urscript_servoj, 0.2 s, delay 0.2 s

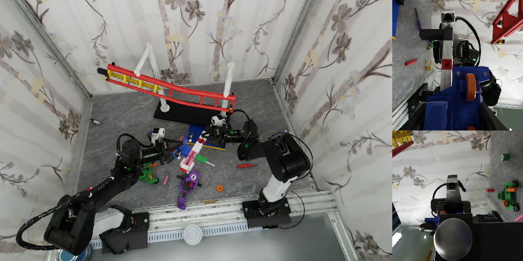R joints 15 98 31 79 -71 106, 279 -66 202, 7 100 5, -10 6 -99, 19. L joints -27 70 25 42 52 -91, 227 39 226, 18 -98 -6, 5 -5 100, 60. Camera -129 -4 961, 50 -3 -86, -10 -99 -2
servoj([0.2563, 1.7047, 0.5374, 1.3732, -1.2468, 1.8574]) # right
rq_move(204) # right
servoj([-0.4704, 1.2252, 0.4408, 0.7326, 0.9135, -1.5913]) # left
rq_move(96) # left

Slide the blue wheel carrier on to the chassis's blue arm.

servoj([0.2611, 1.7040, 0.5374, 1.3736, -1.2463, 1.8587]) # right
rq_move(245) # right
servoj([-0.5331, 1.2161, 0.4317, 0.7401, 0.8400, -1.6072]) # left
rq_move(132) # left
